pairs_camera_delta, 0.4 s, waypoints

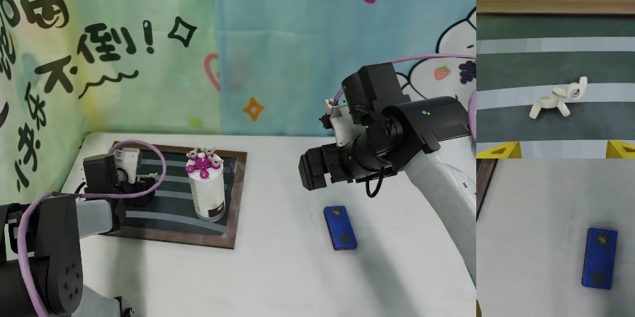R 176 22 592, -9 23 97, 97 -18 14, 90. L -251 61 824, 5 -19 98, 100 5 -4, 46. Camera 726, -1 -65 -76

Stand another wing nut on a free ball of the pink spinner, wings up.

R: position x=+0 y=+0 z=+0 grip=-1 | L: position x=-8 y=+2 z=+15 rotation rx=+4.4 ry=-2.3 rz=-3.5 grip=-1
